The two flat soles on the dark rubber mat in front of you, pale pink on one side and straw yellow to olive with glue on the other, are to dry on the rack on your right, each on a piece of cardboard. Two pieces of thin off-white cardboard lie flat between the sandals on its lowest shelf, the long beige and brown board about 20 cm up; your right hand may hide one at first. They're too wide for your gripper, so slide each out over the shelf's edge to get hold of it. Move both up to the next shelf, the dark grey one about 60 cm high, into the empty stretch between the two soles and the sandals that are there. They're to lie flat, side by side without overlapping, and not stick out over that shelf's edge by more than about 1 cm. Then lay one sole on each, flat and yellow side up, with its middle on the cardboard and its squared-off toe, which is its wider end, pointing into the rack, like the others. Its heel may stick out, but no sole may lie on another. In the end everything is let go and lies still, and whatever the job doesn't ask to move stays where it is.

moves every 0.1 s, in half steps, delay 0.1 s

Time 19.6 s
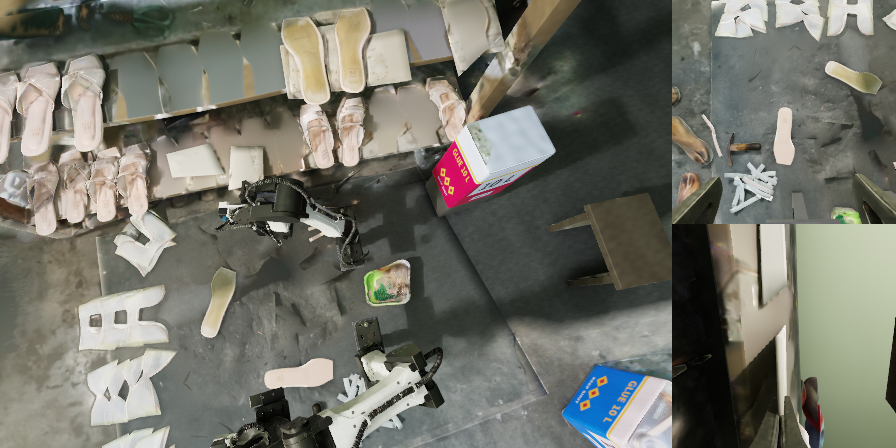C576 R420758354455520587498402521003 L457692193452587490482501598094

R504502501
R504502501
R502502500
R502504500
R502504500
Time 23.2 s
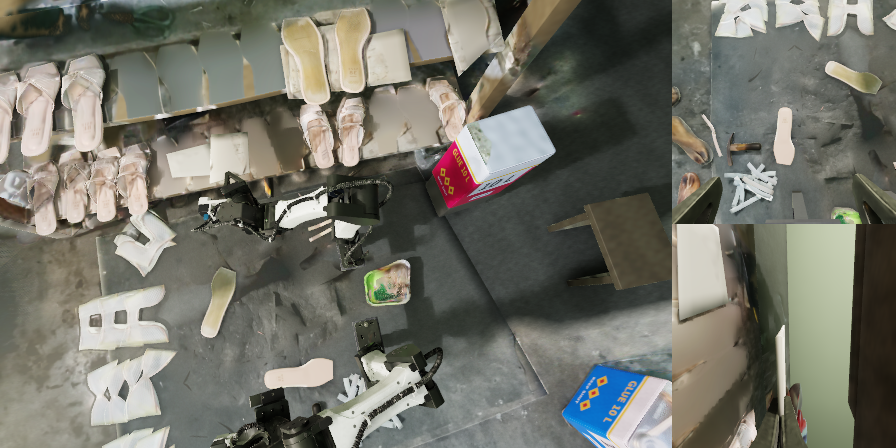C576 R419715341446519582499402521003 L457692193452587490482501598094

R546402395500476498499
R557402417505480493499
R561398433507482491499
R551386464513490490499
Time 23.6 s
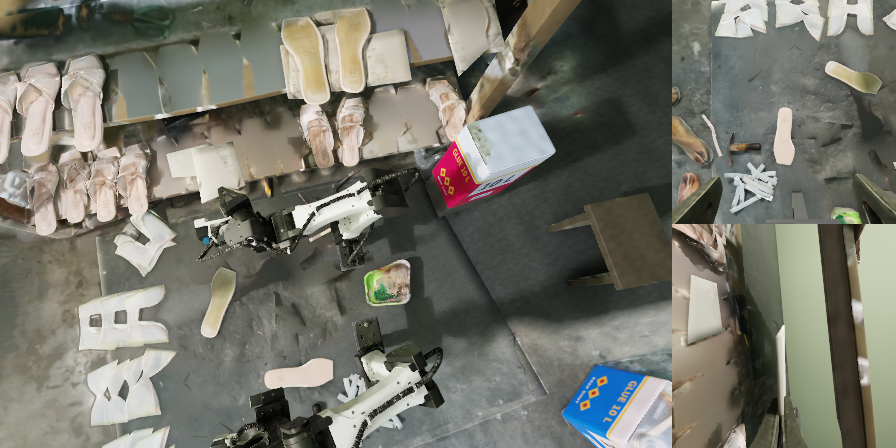C576 R424694323432515572503403522003 L457692193452587490482501598094

R541378481518494488499
R530368502522500487499
R523362509526502485499
R517380526526506483499
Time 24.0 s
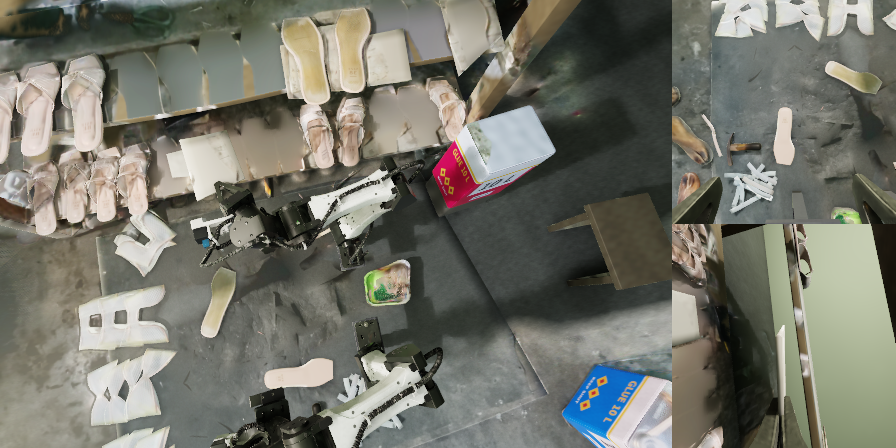C576 R430668321430509571507402519003 L457692193452587490482501598094

R507402537525508479499
R490450561521512474499
R478482582518514472499
R469512599513512473499
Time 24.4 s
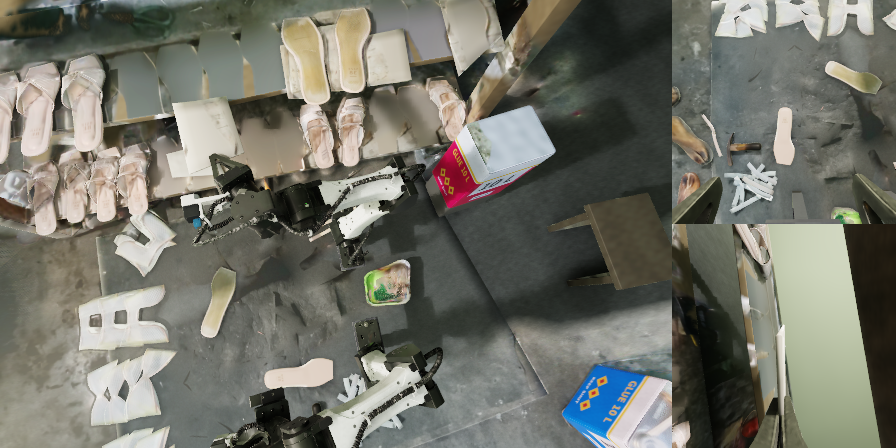C576 R435652332438504578508401512003 L457692193452587490482501598094

R461522604507508477499
R464524610505504480499
R466520613502502486499
R479514616501500490499
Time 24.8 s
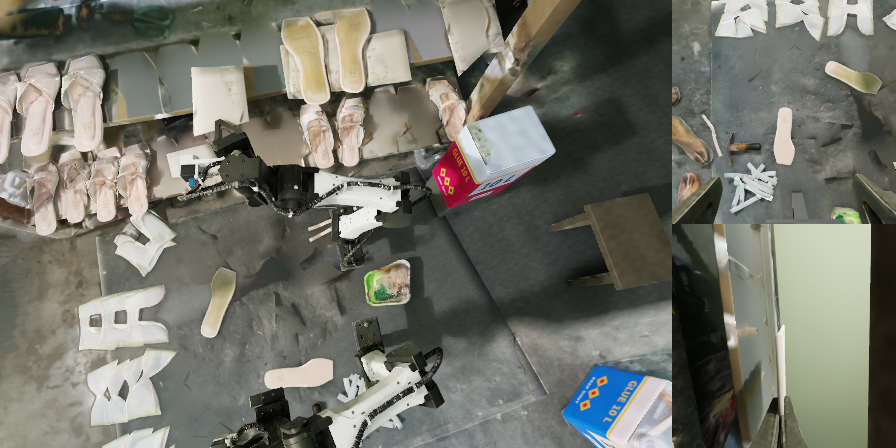C576 R436655352451508587500400510003 L457692193452587490482501598094

R487506617501500494499
R494500608502496498499
R496494596504494502499
R491490569506490503499
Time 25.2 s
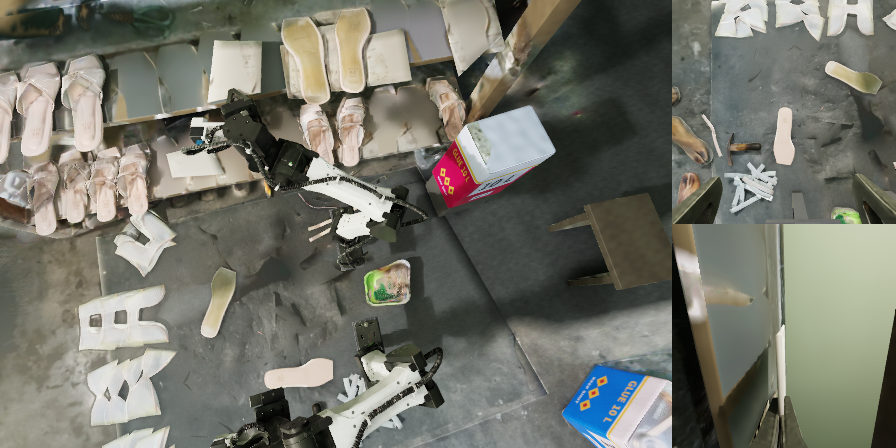C576 R441657372460512591498401512003 L457692193452587490482501598094

R484490548506488503499
R473490525506486503499
R470488514506488503499
R470488510508488503499
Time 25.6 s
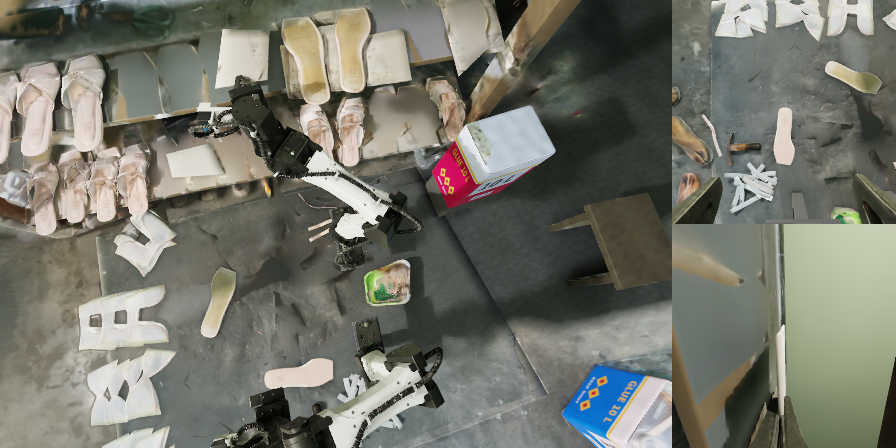C576 R442658377460513591498401513003 L457692193452587490482501598094

R474488511508490503499
R476488511508492503499
R478490511506492503499
R481492510506494503499
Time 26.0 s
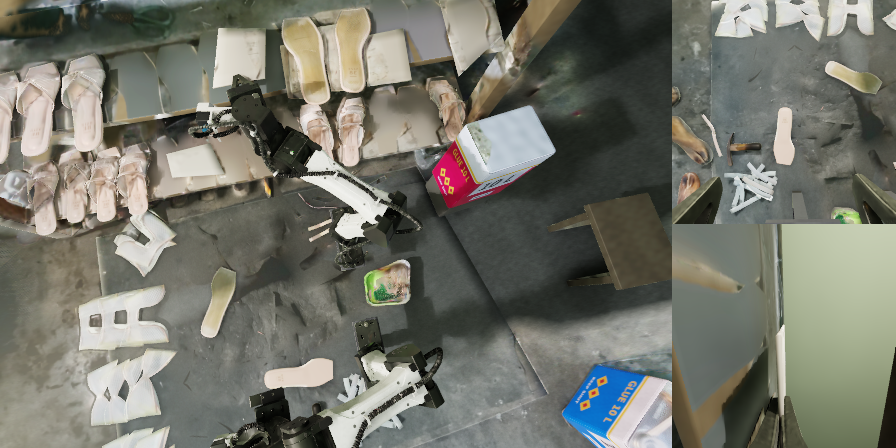C576 R441657377458511590498401511003 L457692193452587490482501598094

R485494506504496502499
R494494501
R498498502
hold
